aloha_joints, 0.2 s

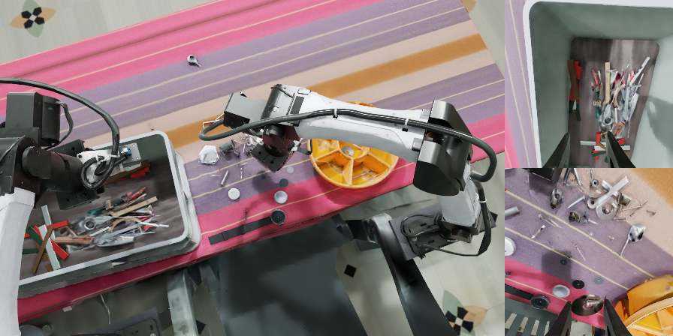R joints 50 125 106 -73 0 19, 265 -71 80, -2 -1 -100, 51 -86 0, 28. L joints -18 96 97 -84 8 73, 301 268 217, 9 -17 -98, -100 1 -10, 33. Camera 56 60 908, 24 -9 -97, -34 -94 0
[-0.321, 1.670, 1.697, -1.460, 0.139, 1.266, 0.36, 0.873, 2.174, 1.846, -1.275, -0.002, 0.337, 0.31]

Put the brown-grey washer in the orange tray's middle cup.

[-0.574, 1.689, 1.717, -1.387, 0.066, 0.794, 0.35, 0.765, 1.908, 1.573, -1.229, 0.004, -0.242, 0.27]
